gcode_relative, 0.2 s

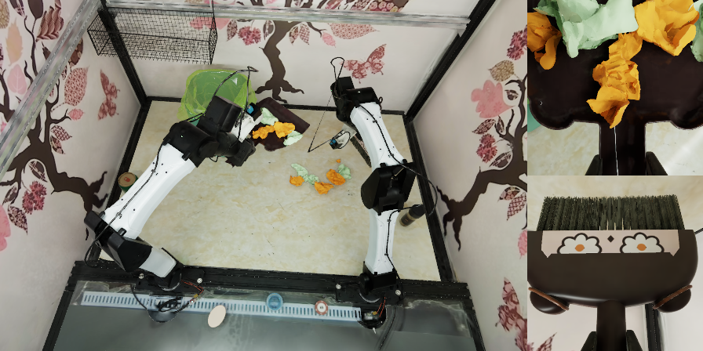R 470 -301 219, 31 -61 -73, 89 45 0, 21. L 303 84 313, 50 -41 -76, -65 -76 -1, 29. Camera -177 28 983, 51 1 -86, 5 -100 2

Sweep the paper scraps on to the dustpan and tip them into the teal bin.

T1 G91 G1 X0.0 Y0.0 Z0.0 A0.0 B0.0 C0.0 S0.0
T2 G91 G1 X-0.4 Y0.0 Z-0.4 A0.1 B0.1 C-0.1 S0.0
